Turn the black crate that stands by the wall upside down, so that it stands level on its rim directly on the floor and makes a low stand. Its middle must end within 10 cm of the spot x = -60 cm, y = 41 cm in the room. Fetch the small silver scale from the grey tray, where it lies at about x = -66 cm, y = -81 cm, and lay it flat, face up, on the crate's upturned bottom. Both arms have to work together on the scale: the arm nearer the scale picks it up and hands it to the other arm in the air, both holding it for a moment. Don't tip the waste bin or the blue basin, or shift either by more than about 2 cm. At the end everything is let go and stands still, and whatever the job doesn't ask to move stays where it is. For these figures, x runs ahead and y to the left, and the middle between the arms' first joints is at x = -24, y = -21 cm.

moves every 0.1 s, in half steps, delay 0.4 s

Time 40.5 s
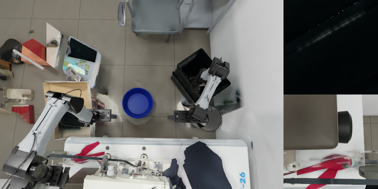C581 R408671187497589454400498503092 L612828325501600498508498400085

L504500482500562506500
L508500478500576506500
L510500474500590506500
L514500470500598506500
L516500468500602506500
L522500466500606504500
L528498468500608502494
L528498470500608502494
L530498470500608502492
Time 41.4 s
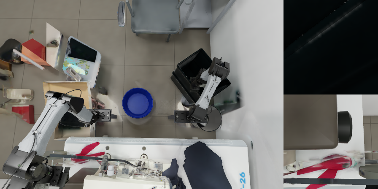C581 R408671187497589454400498503092 L611828324499600498496498400085

L532496470500608502494
L532496468500608500490
L530496466500608500493
L530496468500606500490
L530496470498602500493
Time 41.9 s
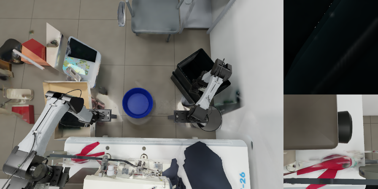C581 R408671187497589454400498503092 L612829320497600498463497407076

L530496474500596500500
L528496474500592500493
L528496472500592500493
L526496472498590500500
L524496478500580500500
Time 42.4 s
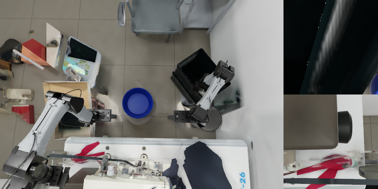C581 R408671187497589454400498503092 L615829316497600499437497422062

L522496484500572500500
L520496484500564500500
L520496486500562500500
L520496486500560500500
L520496486500558500500
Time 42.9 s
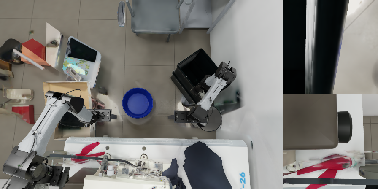C581 R408671187497589454400498503092 L617829314497600499424497435056

L516496490500554500500
L510496498500548500500
L506496502500540500500
L504496504500536500500
L504496504500532500500
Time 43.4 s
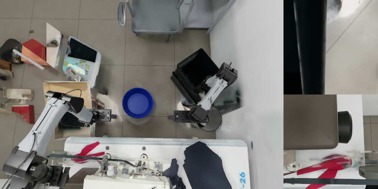C581 R408671187497589454400498503092 L618829312496600499420497441056

L504496504500526500500
L504496504500522498500
L504498504500518498500
L504498504500512500500
L504498504500508498500
